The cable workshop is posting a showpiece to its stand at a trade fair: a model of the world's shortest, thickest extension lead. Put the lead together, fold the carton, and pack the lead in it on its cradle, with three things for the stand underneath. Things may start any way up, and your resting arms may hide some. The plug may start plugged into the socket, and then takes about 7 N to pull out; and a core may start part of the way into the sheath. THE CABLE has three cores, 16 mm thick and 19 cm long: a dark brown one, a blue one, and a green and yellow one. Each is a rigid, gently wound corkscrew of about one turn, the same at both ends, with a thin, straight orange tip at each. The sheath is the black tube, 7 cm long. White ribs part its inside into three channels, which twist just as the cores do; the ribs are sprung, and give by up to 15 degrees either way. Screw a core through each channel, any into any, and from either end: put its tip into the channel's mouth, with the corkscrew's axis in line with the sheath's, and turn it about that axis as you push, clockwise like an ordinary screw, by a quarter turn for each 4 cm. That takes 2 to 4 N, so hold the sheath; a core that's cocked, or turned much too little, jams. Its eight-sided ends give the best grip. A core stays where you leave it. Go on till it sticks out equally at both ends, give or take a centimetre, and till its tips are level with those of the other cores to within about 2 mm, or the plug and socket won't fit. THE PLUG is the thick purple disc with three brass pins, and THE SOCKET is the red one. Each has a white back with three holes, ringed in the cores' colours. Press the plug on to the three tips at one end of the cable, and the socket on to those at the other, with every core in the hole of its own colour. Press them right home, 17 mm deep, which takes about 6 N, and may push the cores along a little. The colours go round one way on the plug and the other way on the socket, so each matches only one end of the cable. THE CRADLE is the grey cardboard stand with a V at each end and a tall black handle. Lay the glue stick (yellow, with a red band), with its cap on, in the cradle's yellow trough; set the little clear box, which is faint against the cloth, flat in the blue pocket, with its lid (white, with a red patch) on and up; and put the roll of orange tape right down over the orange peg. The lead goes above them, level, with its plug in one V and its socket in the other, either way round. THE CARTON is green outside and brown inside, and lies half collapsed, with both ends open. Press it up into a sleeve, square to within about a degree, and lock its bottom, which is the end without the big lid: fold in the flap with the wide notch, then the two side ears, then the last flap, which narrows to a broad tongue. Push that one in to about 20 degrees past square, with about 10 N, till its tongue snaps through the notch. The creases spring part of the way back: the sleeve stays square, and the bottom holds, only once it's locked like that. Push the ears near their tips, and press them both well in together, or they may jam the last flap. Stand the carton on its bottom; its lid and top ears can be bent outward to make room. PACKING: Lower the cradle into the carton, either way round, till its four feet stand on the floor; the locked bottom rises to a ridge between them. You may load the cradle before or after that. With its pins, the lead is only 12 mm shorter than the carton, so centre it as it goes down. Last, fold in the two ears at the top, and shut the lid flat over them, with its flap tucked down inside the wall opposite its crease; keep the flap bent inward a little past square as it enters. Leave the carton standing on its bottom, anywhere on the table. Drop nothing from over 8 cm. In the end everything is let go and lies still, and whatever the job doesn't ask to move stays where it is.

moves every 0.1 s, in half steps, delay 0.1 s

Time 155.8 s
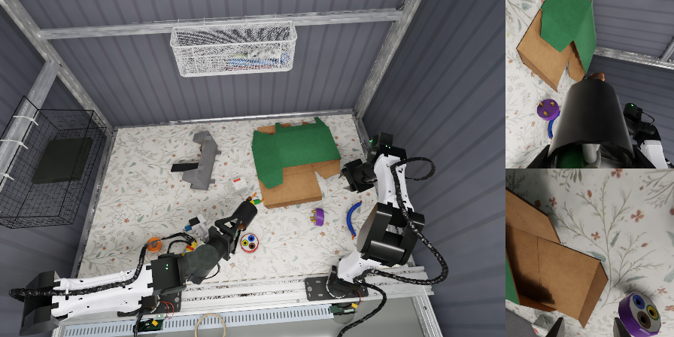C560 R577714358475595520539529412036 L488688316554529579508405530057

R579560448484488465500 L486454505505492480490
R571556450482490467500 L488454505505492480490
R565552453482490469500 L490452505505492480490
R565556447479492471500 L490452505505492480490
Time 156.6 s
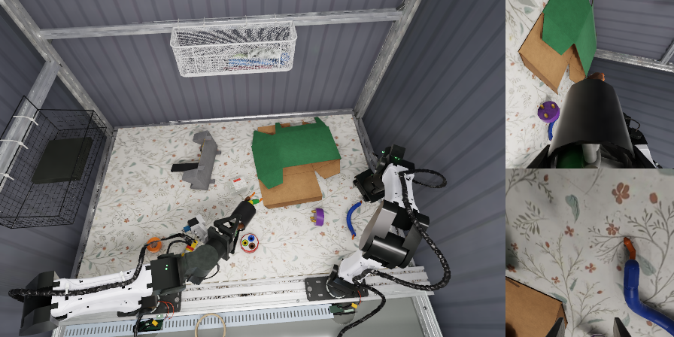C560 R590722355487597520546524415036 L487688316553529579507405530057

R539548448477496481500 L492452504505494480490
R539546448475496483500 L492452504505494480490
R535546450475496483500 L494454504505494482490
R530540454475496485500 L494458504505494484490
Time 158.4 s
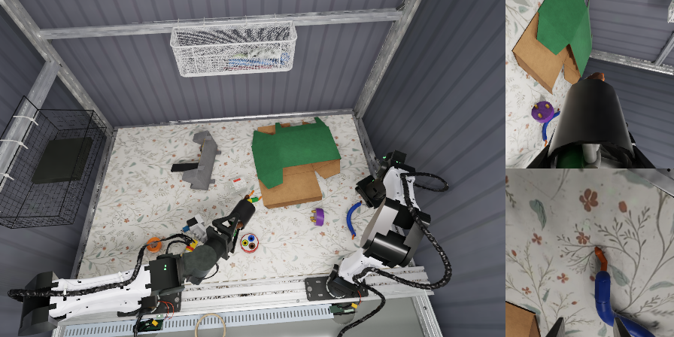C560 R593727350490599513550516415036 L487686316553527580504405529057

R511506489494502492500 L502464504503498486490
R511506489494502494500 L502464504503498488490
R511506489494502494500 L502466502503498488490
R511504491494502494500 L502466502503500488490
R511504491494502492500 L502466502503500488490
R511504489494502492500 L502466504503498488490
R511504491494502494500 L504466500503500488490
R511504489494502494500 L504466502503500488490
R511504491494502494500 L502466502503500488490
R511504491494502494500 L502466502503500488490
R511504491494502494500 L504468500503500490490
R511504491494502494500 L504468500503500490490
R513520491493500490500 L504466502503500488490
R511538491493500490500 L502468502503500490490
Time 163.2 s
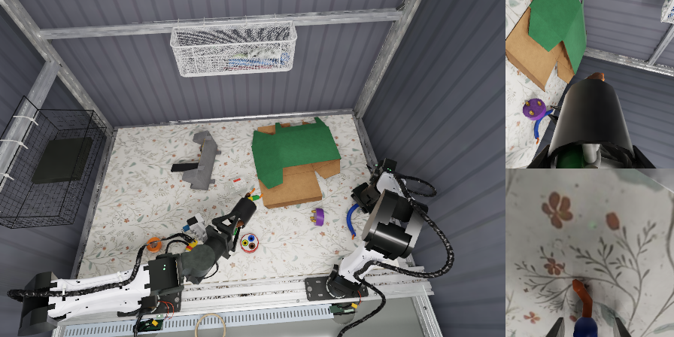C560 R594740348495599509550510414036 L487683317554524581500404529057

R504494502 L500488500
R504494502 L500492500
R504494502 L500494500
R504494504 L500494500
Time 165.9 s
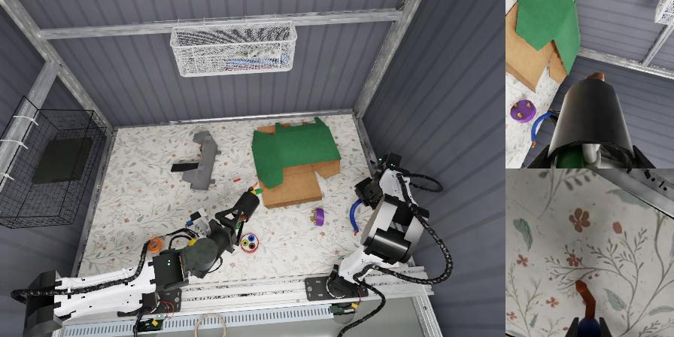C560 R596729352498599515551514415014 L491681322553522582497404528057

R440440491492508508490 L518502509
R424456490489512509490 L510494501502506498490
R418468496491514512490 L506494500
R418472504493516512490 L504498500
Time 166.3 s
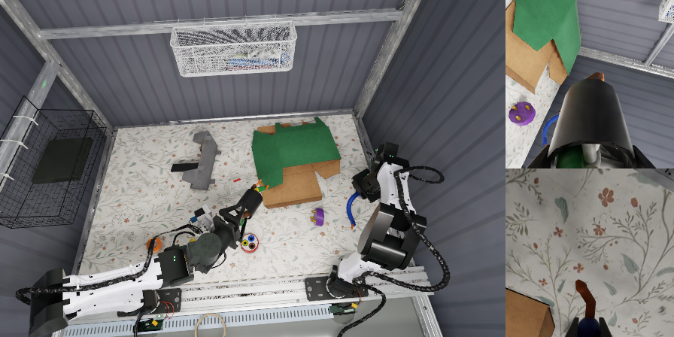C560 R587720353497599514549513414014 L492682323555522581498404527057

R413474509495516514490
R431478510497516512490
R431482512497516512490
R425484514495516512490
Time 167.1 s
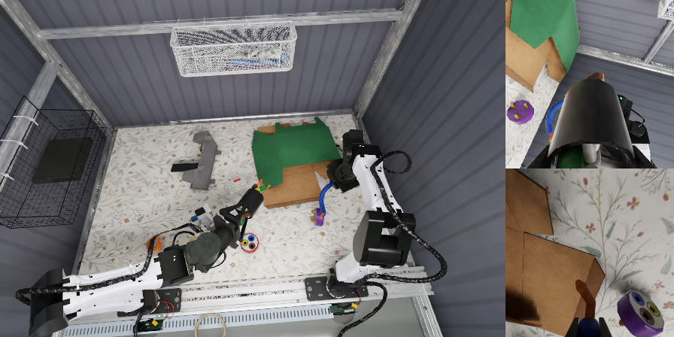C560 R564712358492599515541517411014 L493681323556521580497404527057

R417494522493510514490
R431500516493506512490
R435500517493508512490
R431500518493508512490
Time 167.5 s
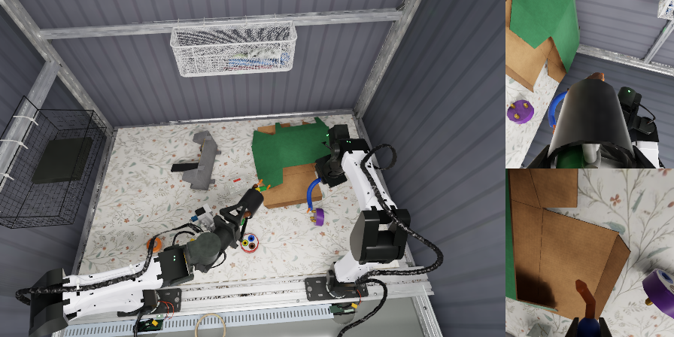C560 R554709362488598516539519410014 L493681323556521580497404527057

R417494524495508512490
R431500516495506510490
R433500519495506512490
R433500523497506512490
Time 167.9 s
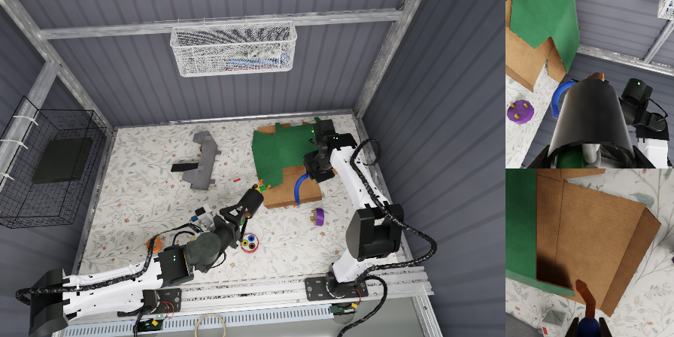C560 R543706365485597518538522410014 L493681323556521580497404527057

R418494532499504512490
R429500524497502510490
R428498528501502512490
R428498530501504512490
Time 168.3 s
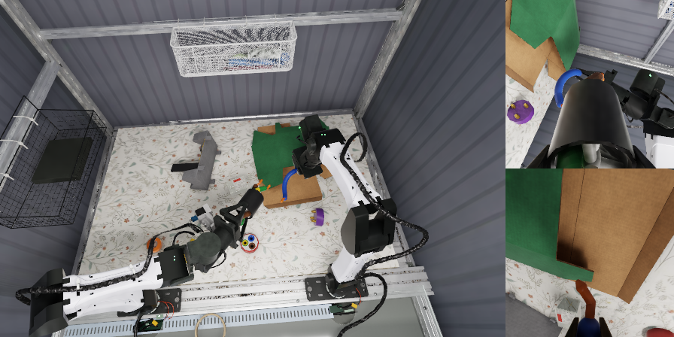C560 R533704368482596520537526411014 L493681323556521580498404527057

R418494538505504512490
R426496536505502510490
R439490517502502508490
R456486504496504504490
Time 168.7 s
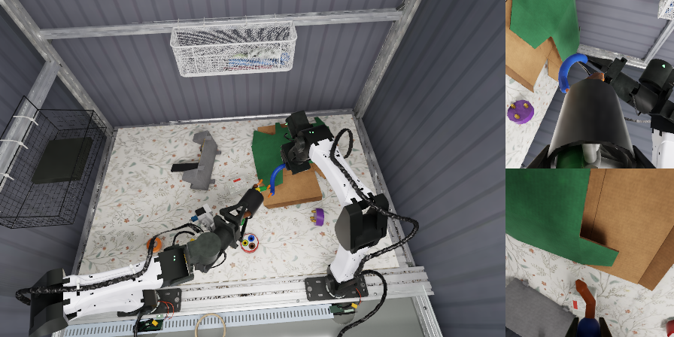C560 R523701372478595524535531411014 L493681323556521580498404527057

R468490498496504502490
R476492491494502500490
R489498487492502498490
R493494490494502498490
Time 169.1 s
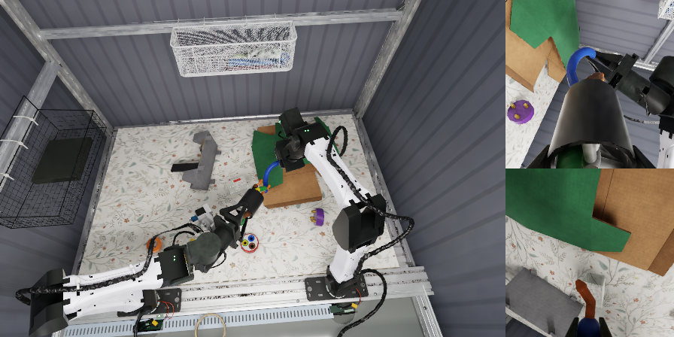C560 R519696371477594524534531411014 L493681323556521580498404527057

R494494496
R494498496
R494496494
R494498498
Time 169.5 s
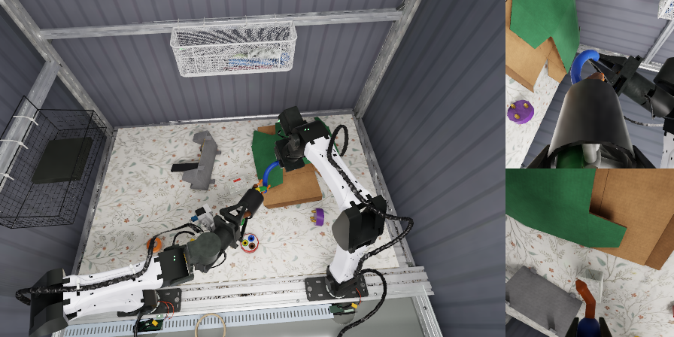C560 R518694370477594524533531411014 L493681323556521580498404527057

R494502500
R494508500 L496506500
R494514502 L492512498498498502490
R494516502 L490516497
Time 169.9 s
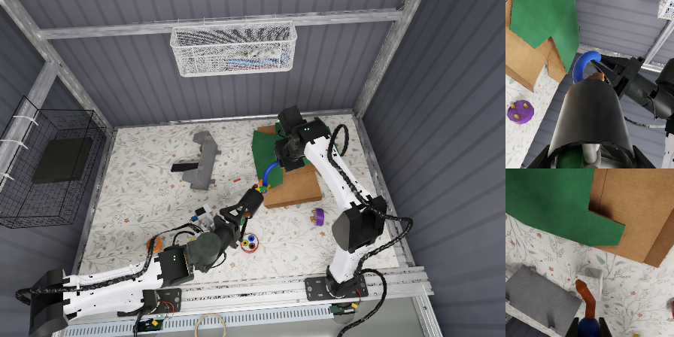C560 R518693369477594524533531411014 L493682323556521580498404527057

R496516502 L490514497
R496516502 L492510498
R496516502 L492508498
R496516502 L492508498
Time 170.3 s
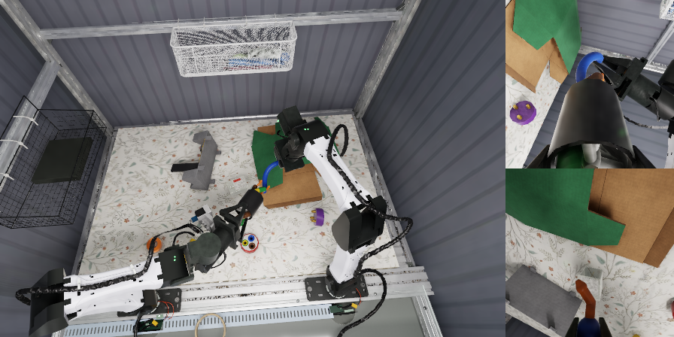C560 R518693369477594524533531411014 L492683323556522580498404527057

R496516502 L492506498
R496514502 L492506498
R496510502 L492504498
R498508504 L492504498
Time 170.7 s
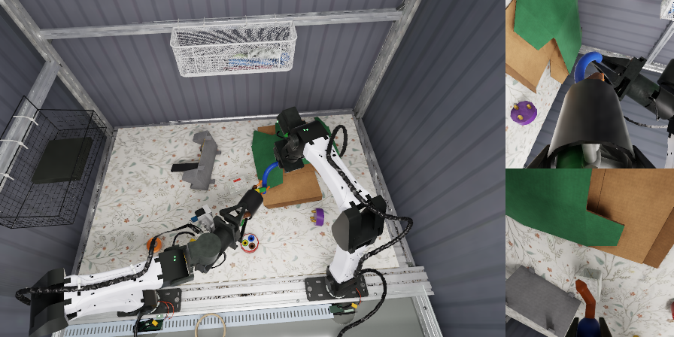C560 R518695369477595523533530411014 L492683323555522580498404527057

R498506502 L494504498
R500506502 L494504498
R500506502 L492504498
R500508502 L492504498
R500508500 L492504498
R500508500 L492504498
R500506500 L494504498
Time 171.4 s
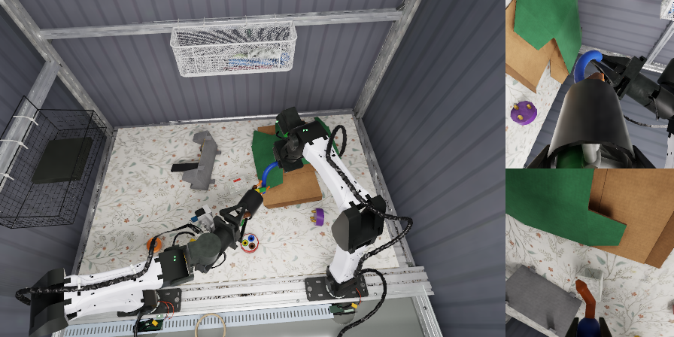C560 R517695369477594524533531411014 L492683323555522580498404527057

R500506500 L494502498
R502504502 L494502498
R502504502 L494500498
R502504500 L494500498
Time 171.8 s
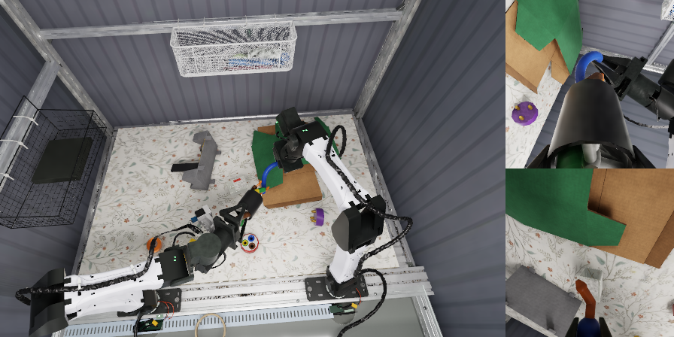C560 R517695369477594524533530411014 L492684323555522580499404528057

R502504500 L496498498
R502504502 L496498498
R502504502 L496498498
R500504500 L496498498
R502504502 L496498498
R502504502 L496498498
R502504502 L496500498
R502504500
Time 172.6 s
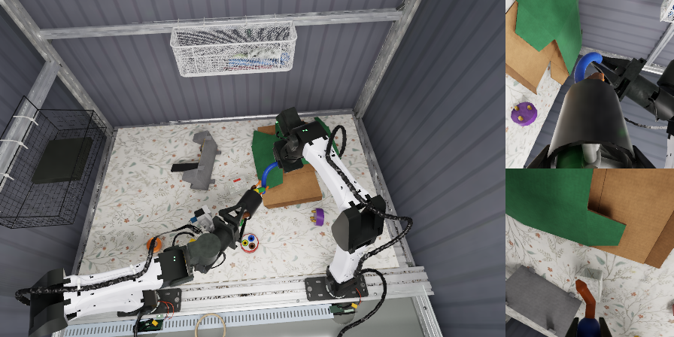C560 R517695369477594524533530411014 L492683323555522581498404528057

R502504502
R502504502 L500506500
R500504500 L500506500
R502504500 L500504500
R500504500 L500504500
R502504500
R500504500496496502490 L506496496504504504490
R500504498496494504490 L510490495510508507490
R498504496496494504490 L510492497508506506490
R494504492494494502490 L506492498506504504490
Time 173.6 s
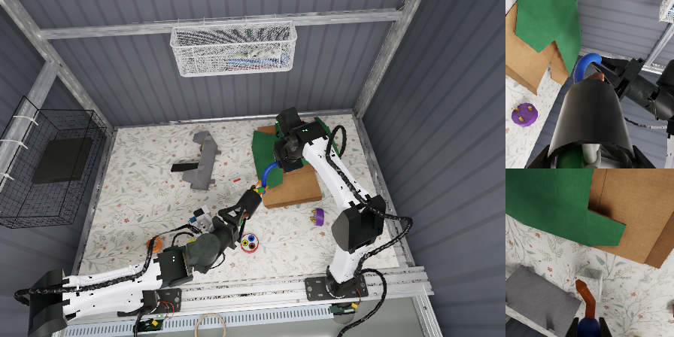C560 R517695369477594524534531411014 L491683323555522581500404526057

R487506485492494502490 L504498500502502504490
R481508479490494501490 L500504500500500504490
R479506477490494503490 L498506500
R477506475490494503490 L498508502498498504490
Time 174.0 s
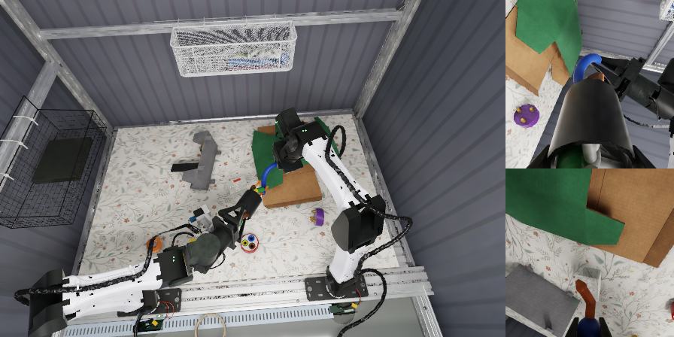C560 R516695368477595522536530411014 L491683323554522581501404526057

R479506475490494505490 L496508502498496504490
R481506475488496505490 L494510504498496504490
R479506473488496503490 L494510504496496504490
R480506469486496503490 L494508502496496502490
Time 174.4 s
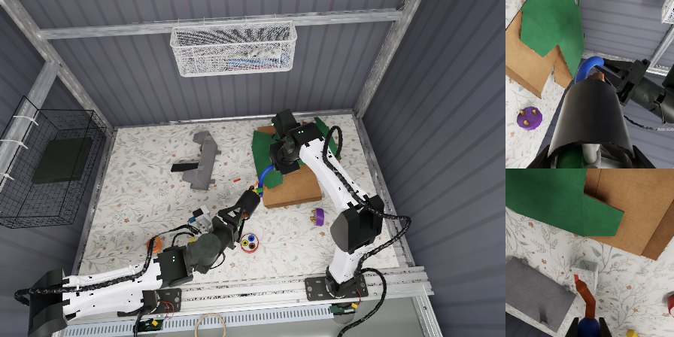C560 R513695366475595520537529412014 L490685323553524581502404527057

R479506471488496501490 L496508500498496504490
R481506473488498501490 L496506502
R485506477490498501490 L498504502500498504490
R489506479492498498490 L500504500509504518490
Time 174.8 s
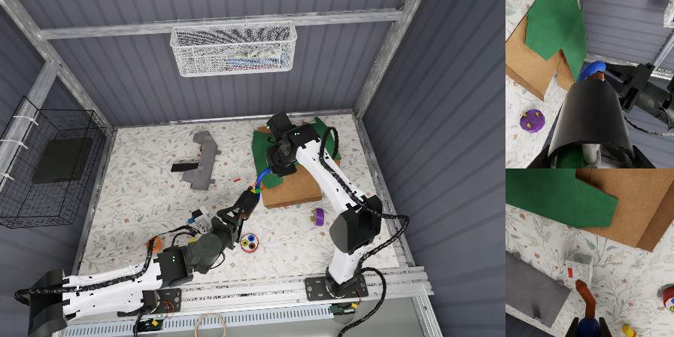C560 R510696363475595517538526412014 L489685323551525582502404528057

R491508480494498494490 L498506500516508533490
R493506484494498496490 L502502500517508529490
R495506490494498498490 L504498498511508519490
R500506494 L506496498507506510490
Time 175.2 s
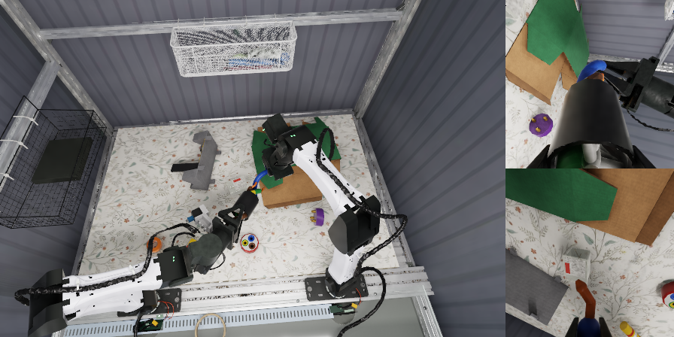C560 R508696361475595517540526412014 L489686323551526582513403523057

R502504496 L506496498504504506490
R504504496 L506496498504504504490
R504504496 L506496498
R502504496 L506496498
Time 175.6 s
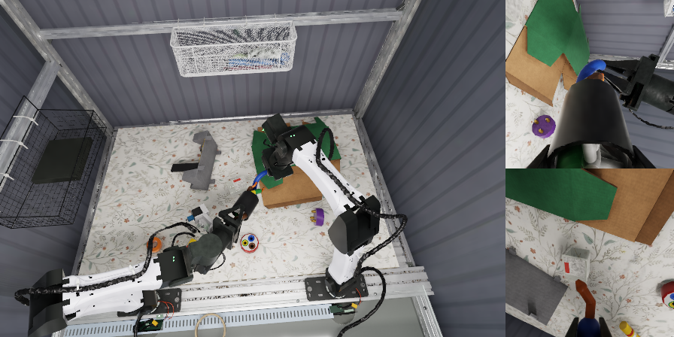C560 R508696361475595517540526412014 L489686323551526582514403522057

R504504496 L506496498
R504504496 L506496498
R502504496 L504496498
R502504496 L504496500
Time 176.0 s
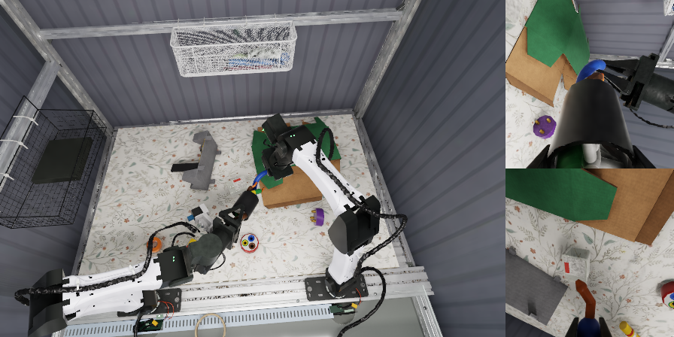C560 R508696361475595517540526412014 L489686323551526582515403521057

R504504496 L504496500
R504504496 L504498498
R502504496 L506496498
R502504496 L504496498
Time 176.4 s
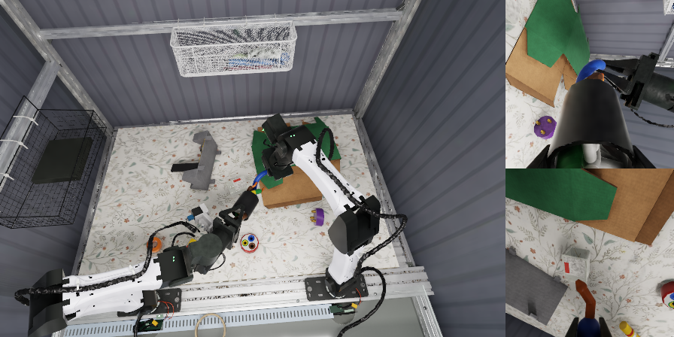C560 R508696361475595517540526412014 L489686323551526582516403521057

R502504498496498496490 L506496500504504504490
R502502500496498494490 L508494502505506510490
R502502502496498494490 L508492504509508515490
R498498502496496494490 L510488505511510519490
R498496498498496494490 L512492505515512529490
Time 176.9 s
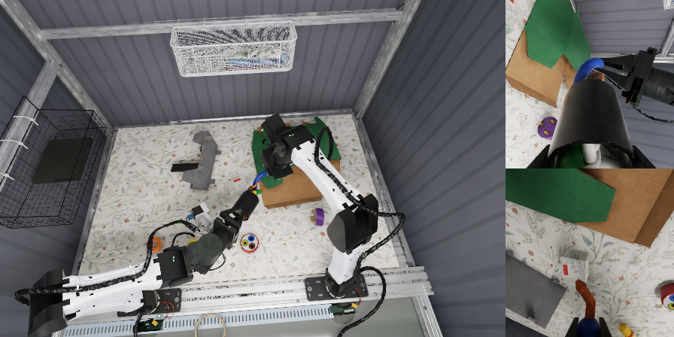C560 R508697362477596516540524412014 L490686323552526582523404517057

R496496496498496494490 L512496509518514537490
R498496494498496496490 L513496511522514543490
R498496496 L513498511524516545490
R498496496 L513496511524516547490
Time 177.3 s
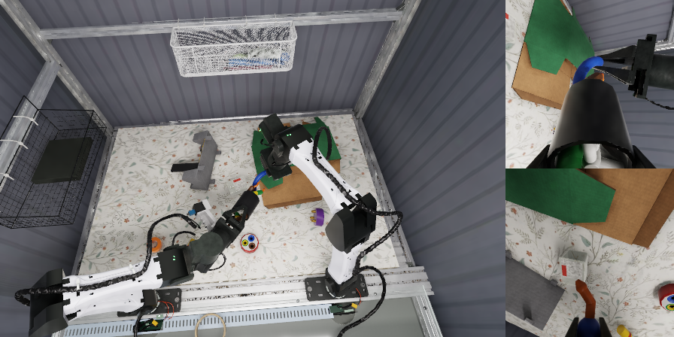C560 R508696362479596516541523412014 L490687324551528581541409506057

R496496494496498496490 L513496513524516547490
R496494494 L513496513524516547490
R496494494 L513498513526516547490
R497496490 L513498513526516547490
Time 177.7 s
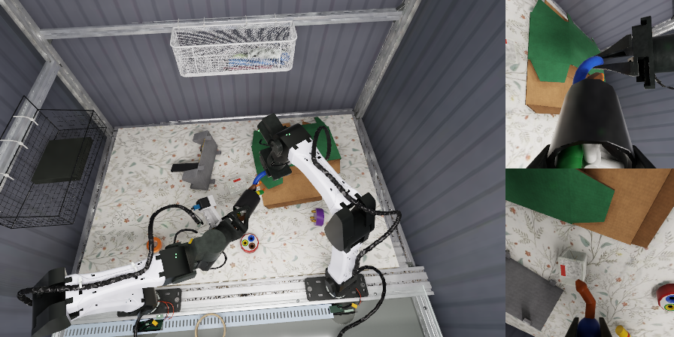C560 R508696361480597515542523412014 L490687325550530581560421492057

R495496488494498500490 L513496513526516547490
R493496488494498500490 L513494515525516549490
R493494486492498502490 L511494515525514549490
R491494485492498502490 L509494517525514549490
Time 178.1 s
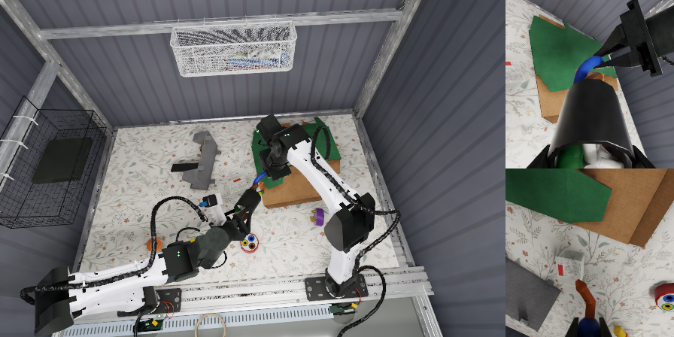C560 R507696360481597515543522412014 L491688326549532581576439478057

R489494483492498502490 L507494516526512547490
R487496483492498502490 L505496518525510549490
R487496483492498502490 L505496520525510549490
R487494483490498503490 L505494520525510549490
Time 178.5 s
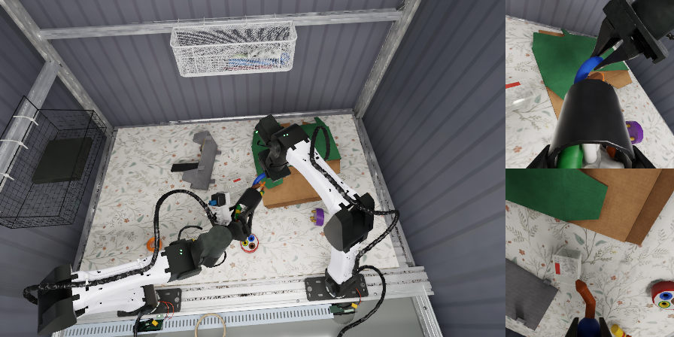C560 R507696359482597513544520412014 L491689327548533581586461466057

R485494483490496503490 L505494520526510547490
R485494477488496505490 L505494520528510548490
R483494473488496505490 L505496522525510549490
R483494473488496505490 L507494520526510547490
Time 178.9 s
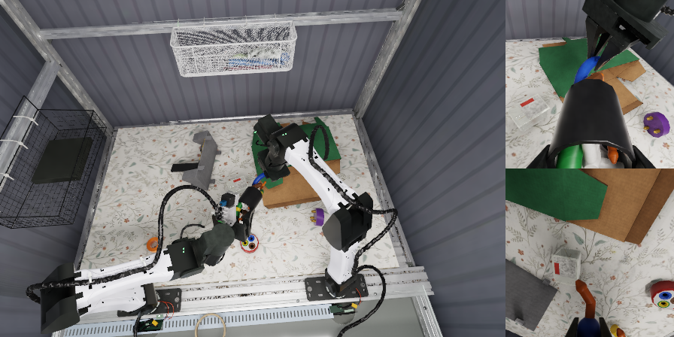C560 R507696359482598513544519412014 L492689328546534582589486456057

R483492473488496505490 L507494520526510547490
R481492471486496505490 L507492522528510546490
R481492471486496505490 L507490522528510546490
R482492469486496505490 L509490522528510544490
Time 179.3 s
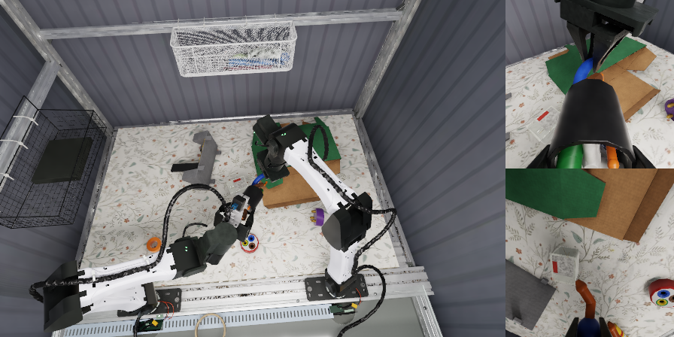C560 R506696358483598512544518412014 L492689330544534583586513450057

R482492469486496505490 L511488523528510544490
R483490471488496505490 L511486523528510544490
R483490471488496505490 L511486523528510544490
R485492471488496503490 L511488523526510543490
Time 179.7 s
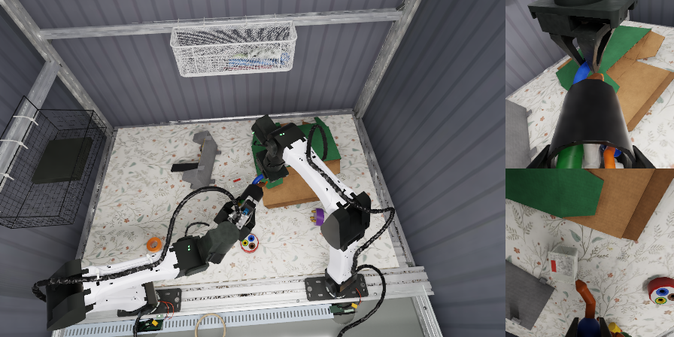C560 R506696358483598511544518412014 L492689331542533584576539447057

R485492473488496503490 L511488523526510541490
R485492473490496503490 L511488523526510541490
R487492473490496501490 L511490523526510541490
R487492473488496501490 L511490523526510543490
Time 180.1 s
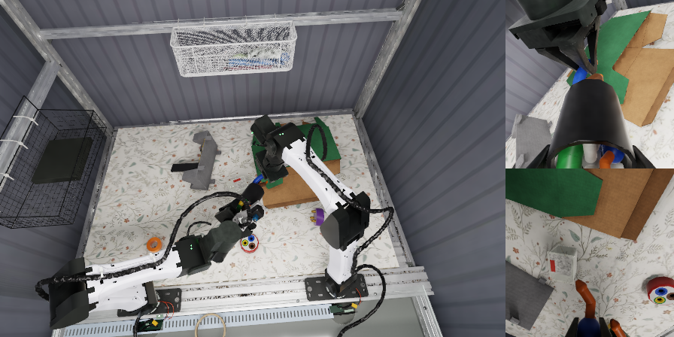C560 R506696358484598511545517412014 L493690332541533585560561448057

R487492473488496501490 L511490523526510543490
R487492471488496501490 L509492520526510543490
R489494473490496501490 L509494520526510543490
R489492473490496501490 L509498520526510543490
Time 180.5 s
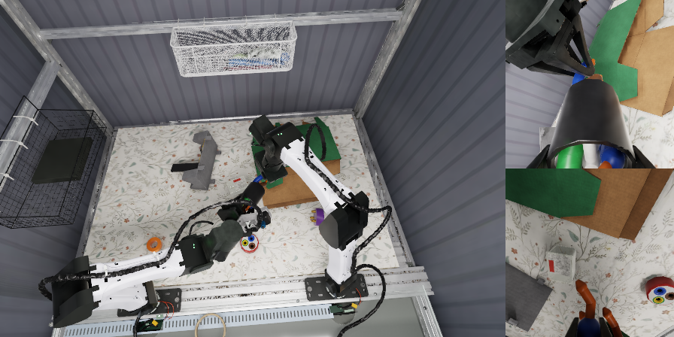C560 R505695357485598511545516412014 L493690333539532586540579453057

R489494473490494501490 L507500520526510543490
R489492471488494501490 L507504520526510543490
R487494471488494501490 L505506518524512545490
R487494471488494501490 L503510518524512545490
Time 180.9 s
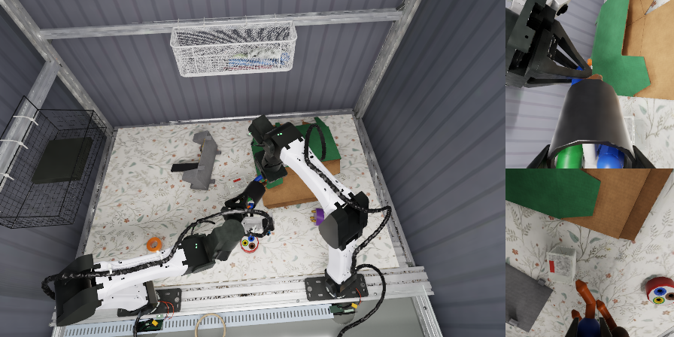C560 R505695357486598511545516412014 L494690335538530587517591462057

R489496471488494501490 L503514516524512547490
R490498469486494499490 L505516516524512545490
R490498469486492499490 L505516516524512547490
R490496467486492499490 L505516516524512547490
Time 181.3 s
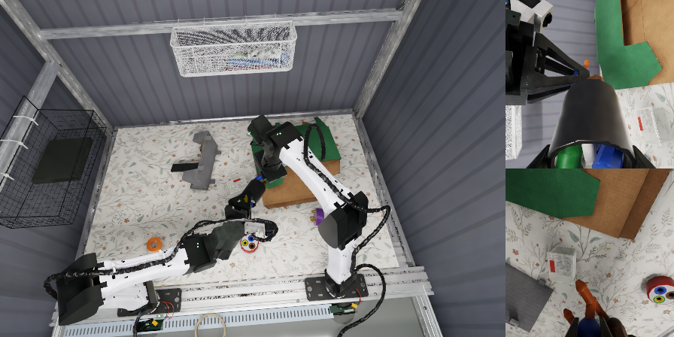C560 R505695357487599511544515412014 L494690336537528588492596473057

R490496467488492501490 L507516516522514545490
R492494470488492501490 L509514515522516545490
R490494469488492499490 L509514515522516545490
R490494467488492499490 L513514515522518545490
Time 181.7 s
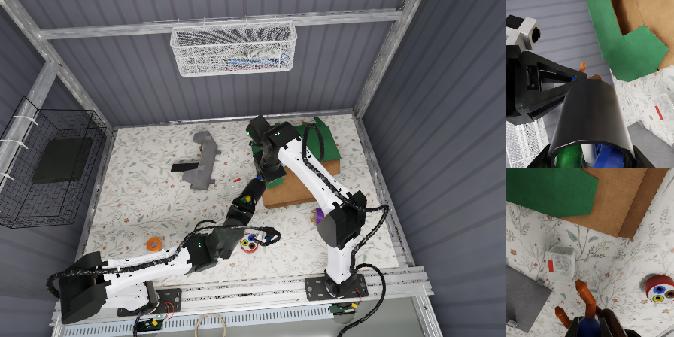C560 R504694357487599511543515411014 L494690337537526589469594485057

R490496465486490499490 L515518513522520547490
R492500462484488497490 L515520511520520545490
R490500459484486497490 L518520509518520543490
R490502455482486497490 L518522509514518535490
